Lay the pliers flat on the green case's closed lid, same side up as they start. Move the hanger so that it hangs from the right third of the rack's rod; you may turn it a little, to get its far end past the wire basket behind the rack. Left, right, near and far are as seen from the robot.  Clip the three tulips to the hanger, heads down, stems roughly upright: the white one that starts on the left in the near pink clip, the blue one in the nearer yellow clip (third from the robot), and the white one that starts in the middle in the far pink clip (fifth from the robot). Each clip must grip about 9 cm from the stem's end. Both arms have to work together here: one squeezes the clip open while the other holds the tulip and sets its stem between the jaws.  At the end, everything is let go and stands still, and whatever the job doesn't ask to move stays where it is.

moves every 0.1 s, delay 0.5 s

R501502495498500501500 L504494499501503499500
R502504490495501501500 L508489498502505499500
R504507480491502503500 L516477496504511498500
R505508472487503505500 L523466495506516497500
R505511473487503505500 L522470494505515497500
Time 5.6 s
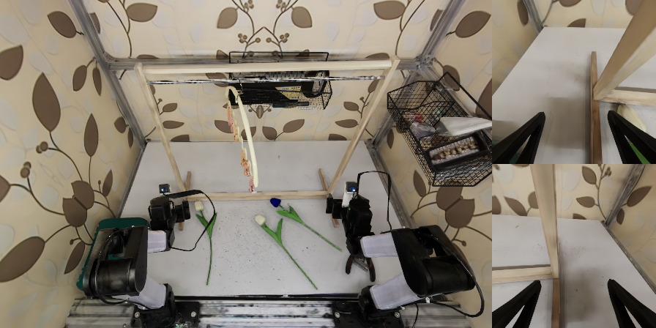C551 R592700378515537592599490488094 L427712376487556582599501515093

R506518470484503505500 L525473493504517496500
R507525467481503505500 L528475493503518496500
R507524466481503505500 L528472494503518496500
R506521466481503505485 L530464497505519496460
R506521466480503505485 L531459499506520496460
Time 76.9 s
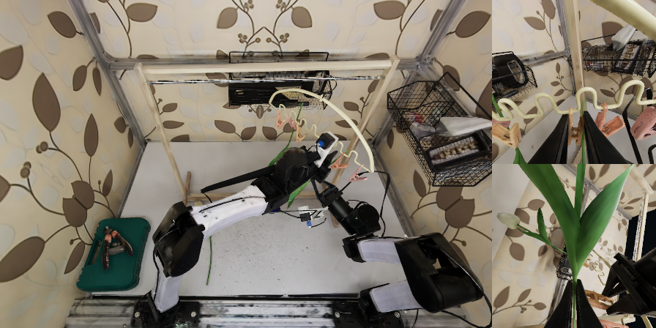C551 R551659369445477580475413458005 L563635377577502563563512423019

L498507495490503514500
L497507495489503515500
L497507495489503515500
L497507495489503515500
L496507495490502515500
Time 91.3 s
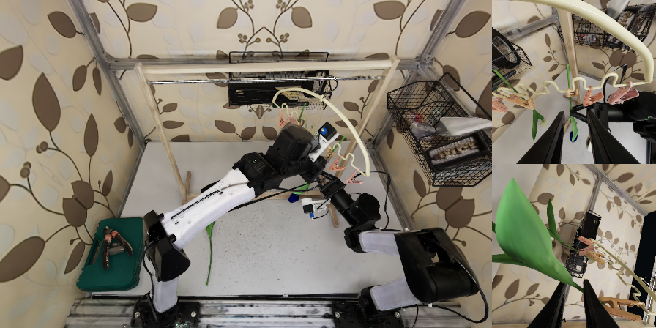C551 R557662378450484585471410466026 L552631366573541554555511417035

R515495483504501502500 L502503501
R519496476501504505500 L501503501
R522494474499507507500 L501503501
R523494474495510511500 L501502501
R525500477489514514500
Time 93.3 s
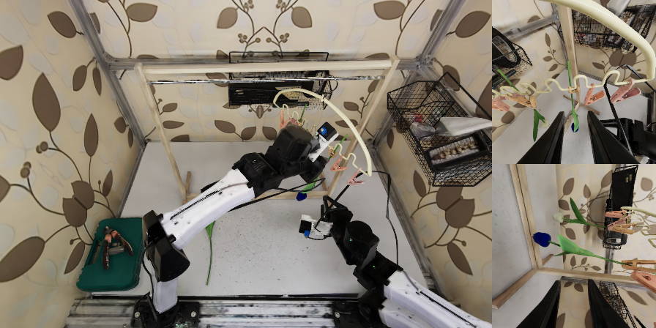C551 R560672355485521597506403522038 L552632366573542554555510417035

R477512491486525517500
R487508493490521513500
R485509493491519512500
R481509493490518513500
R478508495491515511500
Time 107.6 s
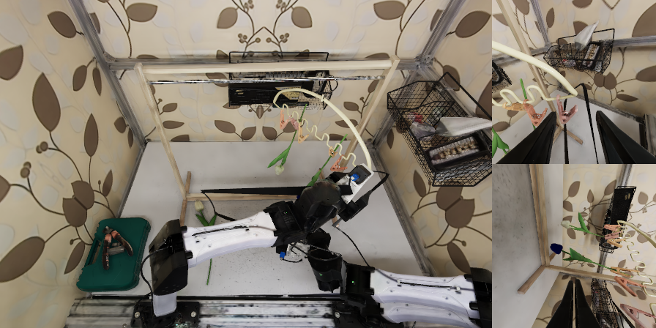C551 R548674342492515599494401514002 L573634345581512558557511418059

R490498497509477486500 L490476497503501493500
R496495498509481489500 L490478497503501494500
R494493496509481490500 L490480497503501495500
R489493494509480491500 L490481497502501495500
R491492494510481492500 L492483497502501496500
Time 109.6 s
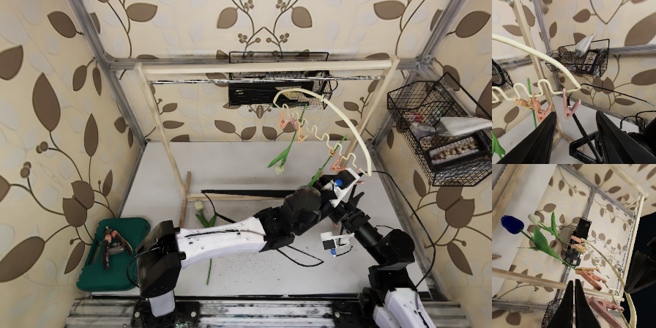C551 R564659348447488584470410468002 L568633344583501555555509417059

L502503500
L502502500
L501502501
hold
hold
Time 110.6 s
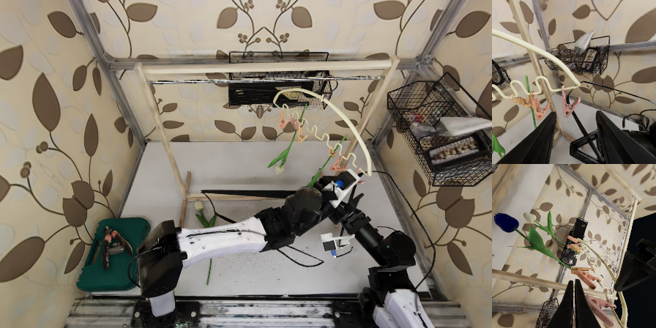C551 R564658346446485583469412464002 L569635344583503555555510417059

hold
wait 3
R498501500499501502500 L500493500
R495503500497503503500 L501488500
R490507501492507507500 L502475500
R486513502486510510500 L503462500
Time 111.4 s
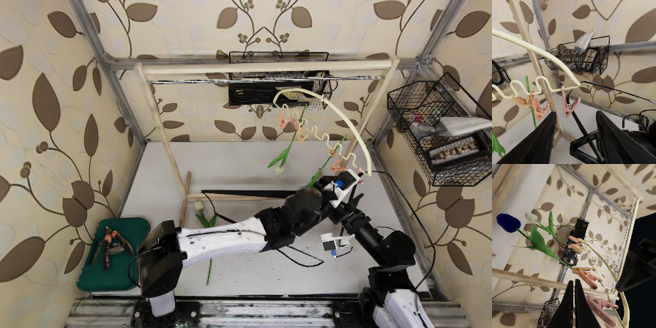C551 R564659347447486583469412465002 L569635344583503555555510417059

R486519505482515513500 L502452500
R490521508479520514500 L502452499
R491520510479524515500 L503460499
R493518511479527516500 L503469499499500504500
R492513511481528517516 L503484498498500505500
R491504510484529519516 L502494498498500505500
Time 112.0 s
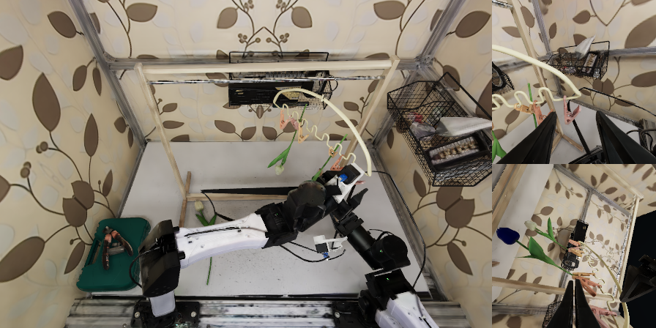C551 R557660345448488584474408471002 L570627344583502555555509417059

R487499509487529522509 L502502497498500505500
R483498507487528524500 L501503497499500504500
R479502505487526525500 L501501497
R476508503486525524500 L500497498
R473512501485523523500 L499495498
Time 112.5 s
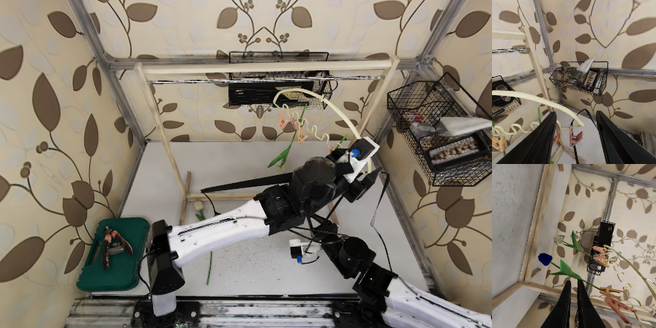C551 R545674345463513592478402505013 L571609345583499555555509417059

R470519499483522521500 L499494498
R483516498488517515500 L499495498
R483518496487516514500 L499496499
R480521495486516513500 L499498499
R480517496489513511500
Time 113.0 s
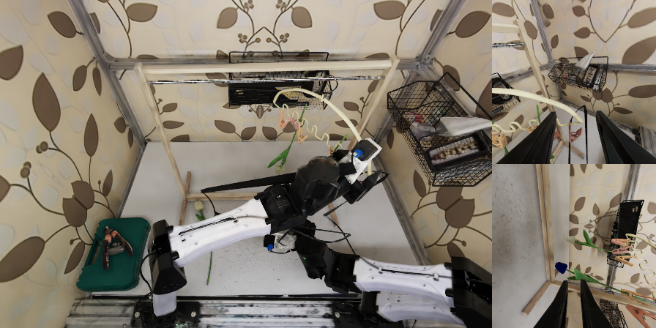C551 R533677347486527595501404528017 L571612345583503555555510417059

R477520495487513511500
R477523493485514512500
R478519494487511510500
R475522492485511511500
R474525490483513511500
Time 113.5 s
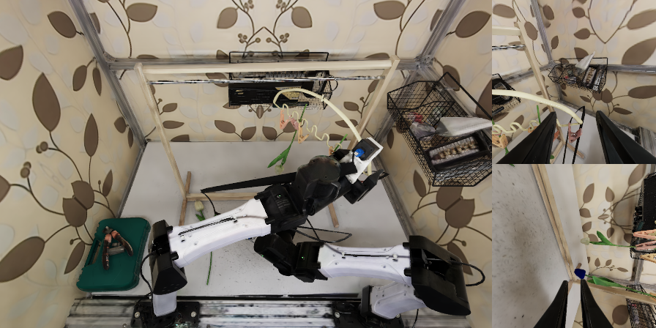C551 R522683347498542591525412541017 L571611344583503555555510417059

R476521492486510509500
R474524490484511510500
R474526489482512510500
R477521491485510508500
R476524490483511509500
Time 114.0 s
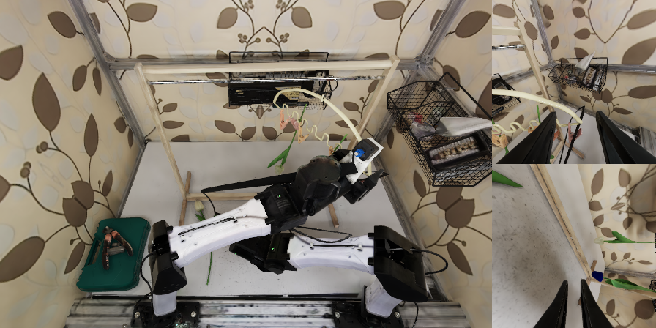C551 R512688347505554584542423548017 L571611344583503555555510417059

R476526489481513509500
R467527490479515511500
R466529490478516512500
R472529488476517511500
R474528488476517511500
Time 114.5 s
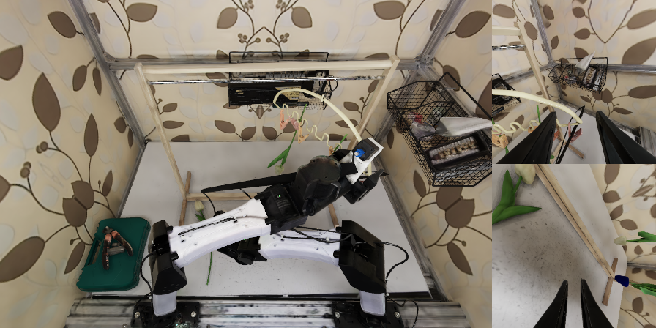C551 R500693347506568573559438552017 L571611344583503555555510417059

R477527490475518511500
R479527490475518511500
R482527489475517510500
R484526488476516509500
R491522488480512506500
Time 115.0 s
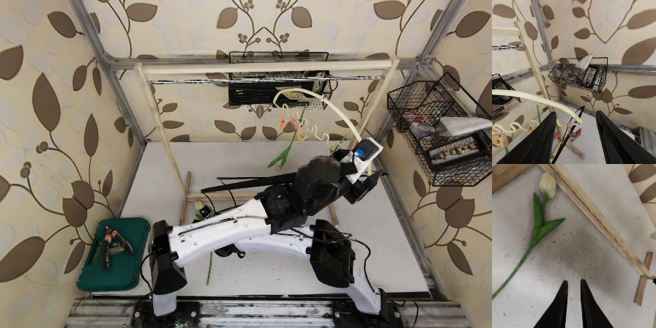C551 R485700345503582557576462552017 L571611344583503555555510417059

R493521488481511506500
R494520489482511505500
R492519492483511506500
R493519493483511506500
R496519492482511506500
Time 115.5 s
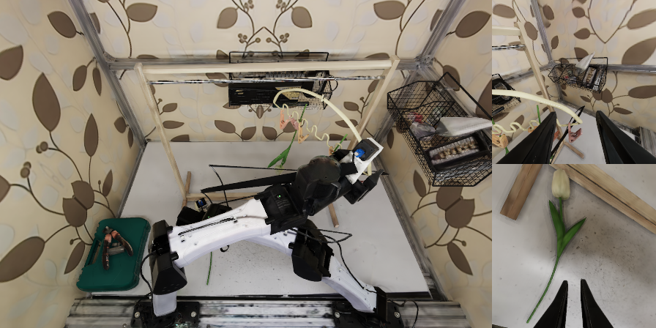C551 R474705344495593535590488542017 L571611344583503555555510417059

R495518493482511506500
R496515493486508505500
R495515493486508505500
R495516493485509506500
R497516494487508505500
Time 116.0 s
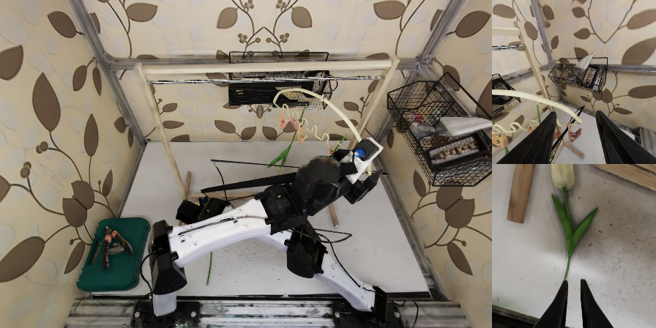C551 R470708343489597520595504532017 L571611344583503555555510417059

R499516495489506503500
R500513495492504502500
R498508496494502502500
R499507496496501501500
R499504497497501501500
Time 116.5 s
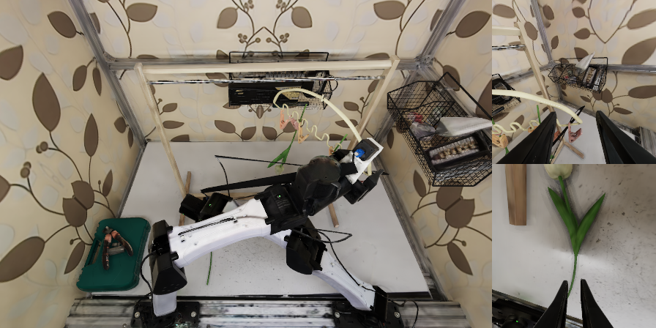C551 R469710342482598508597516520017 L571611344583503555555510417059

R500504498
R501503499
R501502500
R501502500
R501502500
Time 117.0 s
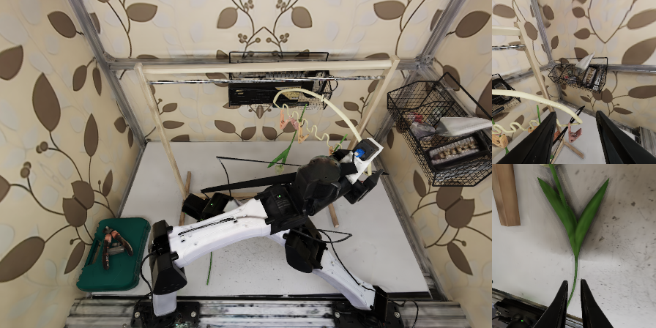C551 R468713341480598503597520516017 L571611344583503555555510417059

R501502500
R501502500
hold
hold
hold
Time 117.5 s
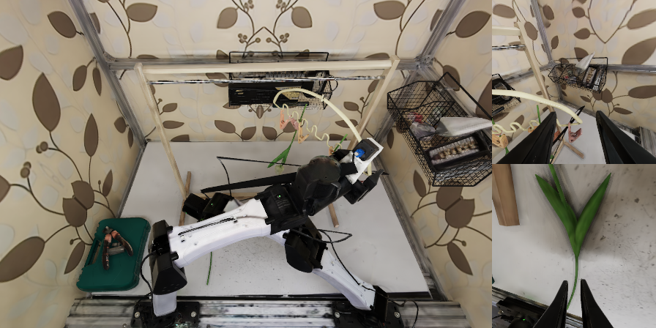C551 R468714341479598502597520515017 L571611344583503555555510417059

R500503500
R500506501
R499511502
R498514503
R498513503
R498515503
R498516502
R498516502
R499516501
R499516501
R499513501
